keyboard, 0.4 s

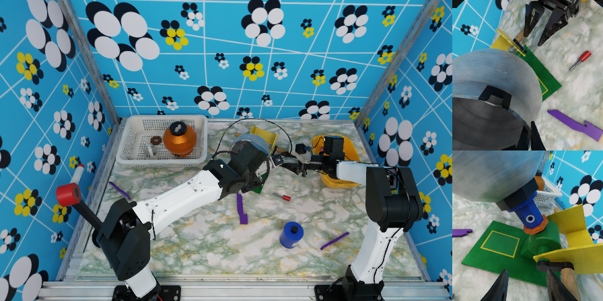R 230 763 569, -91 28 31, 24 -25 94, 42. L 96 673 458, 33 71 63, 42 49 -77, 4. Camera 876, 2 78 62, 100 -2 0

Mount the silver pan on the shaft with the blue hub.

R> d27 f42 s75 k13 e5 l7 x6 L> d2 r5 s3 e1 z26
